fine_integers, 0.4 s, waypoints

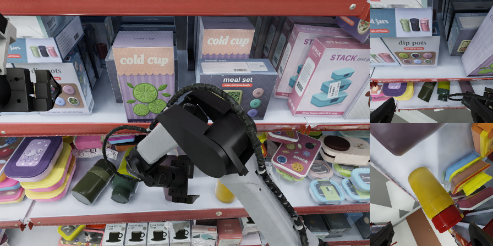R 306 -54 151, 35 -65 -68, 85 -8 52, 93. L 269 271 514, 83 -1 -55, -2 -100 0, 93. Camera -86 3 757, 73 -3 -68, -3 -100 1
30632,-5365,15128,18570,13894,-1433,9281,26904,27053,51410,27618,-195,14789,9320

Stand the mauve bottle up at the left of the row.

30972,-1096,14572,21933,10774,1723,9320,26907,27049,51423,27613,-196,14794,9320
